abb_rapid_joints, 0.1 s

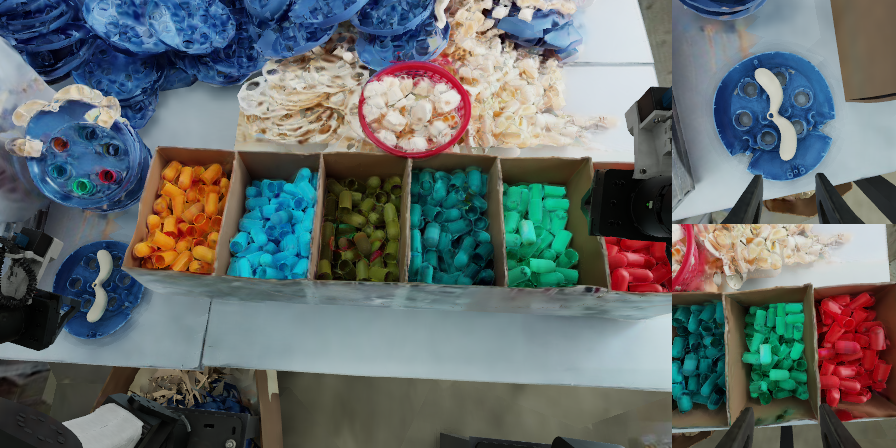R joints -2 76 76 -65 -1 -2, 302 -269 271, 41 0 -91, 0 -100 -1, 46. L joints 64 79 44 -48 24 72, 165 439 117, 41 -8 -91, -18 -98 0, 37. Camera 60 1 777, 36 7 -93, 9 -99 -4
T_ROB_R: MoveAbsJ [-2.2,76.1,75.9,-65.3,-1.1,-1.7], vmax, fine, tool0;
T_ROB_R: g_MoveTo 46.0;
T_ROB_L: MoveAbsJ [63.7,79.4,44.1,-47.6,23.7,72.5], vmax, fine, tool0;
T_ROB_L: g_MoveTo 37.1;

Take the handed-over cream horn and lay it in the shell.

Stop;
